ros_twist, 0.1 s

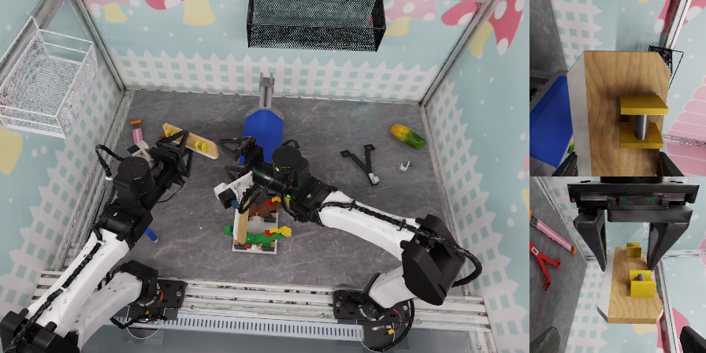R 272 97 289, 44 89 -14, 16 7 98, 90. L 307 197 287, 93 -34 -13, 16 5 99, 55. Camera -145 -12 944, 49 2 -87, 6 -100 1

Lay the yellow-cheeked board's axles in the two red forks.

right_twist: {linear: {x: 0.000, y: -0.001, z: -0.005}, angular: {x: -0.02, y: 0.02, z: -0.02}}
right_gripper: {position: 0.091}
left_twist: {linear: {x: 0.002, y: 0.008, z: 0.005}, angular: {x: -0.03, y: -0.04, z: 0.05}}
left_gripper: {position: 0.014}
